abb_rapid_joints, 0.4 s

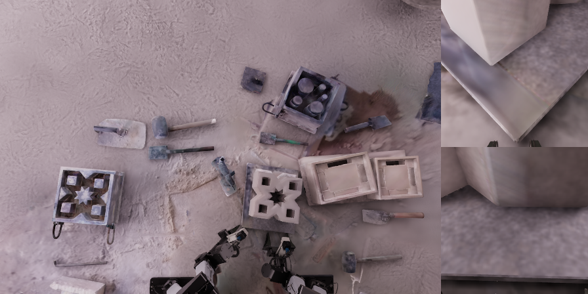R joints 67 109 9 41 55 57, 209 -167 12, 87 -4 -49, -8 -99 -6, 90. L joints -50 109 22 55 1 1, 243 16 30, 53 -66 -54, -78 -62 0, 22. Camera 463 191 1377, 12 -6 -99, 1 -100 6
T_ROB_R: MoveAbsJ [67.2,108.5,9.2,40.9,55.0,57.4], vmax, fine, tool0;
T_ROB_R: g_MoveTo 90.3;
T_ROB_L: MoveAbsJ [-49.8,109.4,21.8,54.9,1.1,0.9], vmax, fine, tool0;
T_ROB_L: g_MoveTo 21.9;

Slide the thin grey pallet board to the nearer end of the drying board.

T_ROB_R: MoveAbsJ [63.5,108.5,9.2,43.1,52.1,53.5], vmax, fine, tool0;
T_ROB_R: g_MoveTo 90.0;
T_ROB_L: MoveAbsJ [-50.9,112.4,24.9,54.9,0.5,-0.1], vmax, fine, tool0;
T_ROB_L: g_MoveTo 22.0;
